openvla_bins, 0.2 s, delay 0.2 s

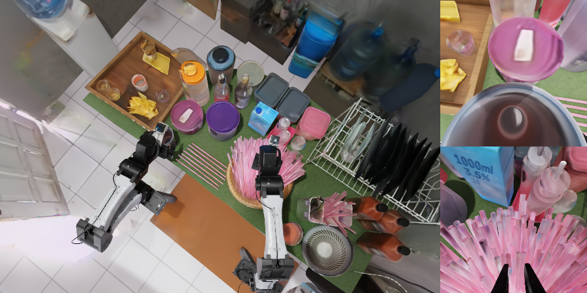R 187 37 1091, 17 -35 92, 96 28 -7, 18. L -230 -37 1164, 32 -50 81, 90 42 -10, 94. Camera 1264, 0 -21 -98

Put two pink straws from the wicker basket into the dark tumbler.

128 128 128 128 128 128 48 121 139 111 128 128 128 255
